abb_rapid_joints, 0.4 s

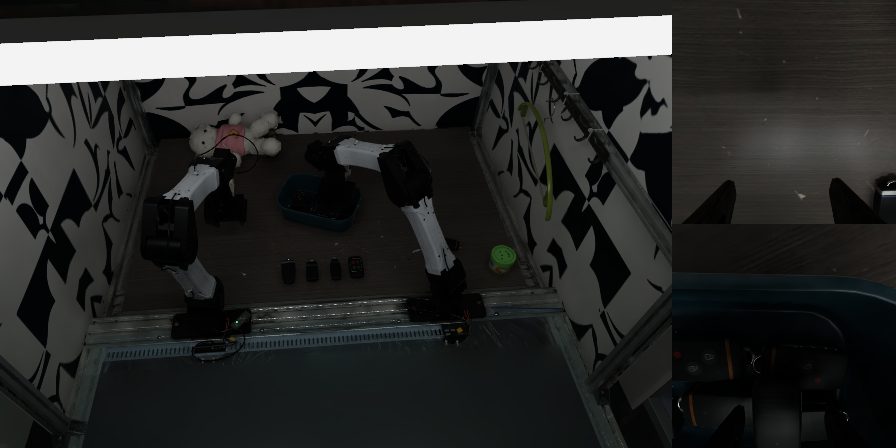R joints 39 126 102 -62 9 60, 355 -50 43, 14 -8 -99, -36 -93 2, 54. L joints -13 77 58 -59 -2 -11, 256 258 108, 19 0 -98, 0 -100 0, 65. Camera -668 36 1138, 65 -5 -75, -8 -100 0
T_ROB_R: MoveAbsJ [39.1,125.6,101.6,-62.3,8.8,59.9], vmax, fine, tool0;
T_ROB_R: g_MoveTo 53.9;
T_ROB_L: MoveAbsJ [-12.7,77.2,57.8,-59.1,-2.5,-11.1], vmax, fine, tool0;
T_ROB_L: g_MoveTo 64.8;

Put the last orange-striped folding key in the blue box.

T_ROB_R: MoveAbsJ [39.1,125.1,103.3,-65.0,8.8,60.1], vmax, fine, tool0;
T_ROB_R: g_MoveTo 53.7;
T_ROB_L: g_MoveTo 65.0;
